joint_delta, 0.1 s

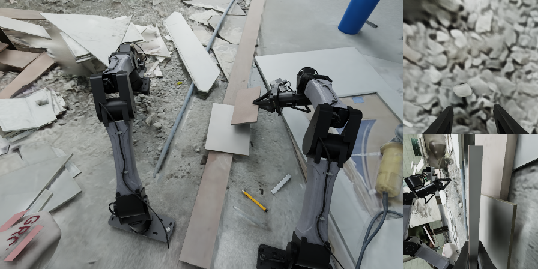R joints 4 144 127 -62 -63 10, 505 -46 100, 3 90 -43, 1 -43 -90, 9. L joints 26 141 123 -52 6 13, 510 453 26, 34 5 -94, 19 -98 1, 50. Camera -128 -5 709, 57 16 -80, 27 -96 -1

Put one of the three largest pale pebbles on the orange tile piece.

R500500500500500500491 L508502519515507517501
